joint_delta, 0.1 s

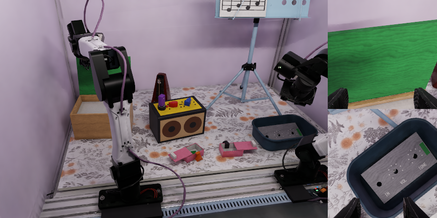R joints 42 44 58 -82 37 70, 166 -292 234, 61 -26 -75, -54 -83 -15, 33. L joints 21 96 93 -35 31 21, 469 389 305, 81 -25 -53, -28 -96 2, 54. Camera -568 289 688, 84 -13 -52, -15 -99 1

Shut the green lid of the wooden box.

R500500500500500500501 L516549573533496471501
